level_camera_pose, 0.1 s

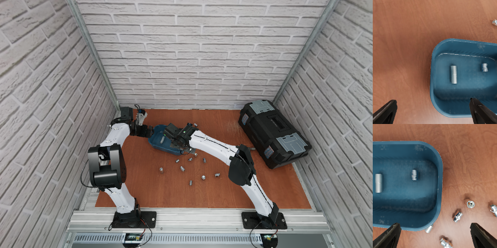R -4 778 478, 3 90 44, 96 10 -27, 87. L -232 766 568, 28 82 50, 94 -15 -29, 86. Camera 894, 1 77 63, 100 -1 0
R499694370503590544596510473087 L442691392528582550594485471086

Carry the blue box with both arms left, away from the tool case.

R502689370504588547595512470087 L442689390528582551594486470087
